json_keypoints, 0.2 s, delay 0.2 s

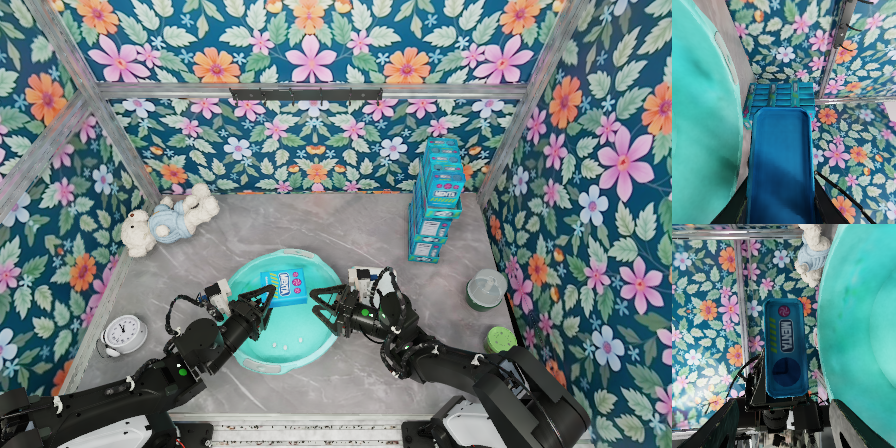R 235 -22 203, 37 93 -5, -5 -3 -100, 66. L 255 78 206, 82 -57 -8, 3 -10 99, 33. Camera -112 -61 905, 63 -1 -78, -1 -100 0
{"right": {"points": [190.5, -133.4, 208.7, 237.1, -20.8, 246.3, 233.1, -23.4, 160.2]}, "left": {"points": [156.5, 146.4, 215.8, 255.8, 75.8, 232.7, 254.2, 81.0, 179.7]}}

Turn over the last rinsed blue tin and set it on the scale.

{"right": {"points": [194.4, -130.5, 221.3, 239.8, -19.6, 264.9, 240.6, -19.5, 178.9]}, "left": {"points": [150.5, 144.2, 220.7, 251.8, 79.3, 240.9, 251.4, 79.7, 198.0]}}
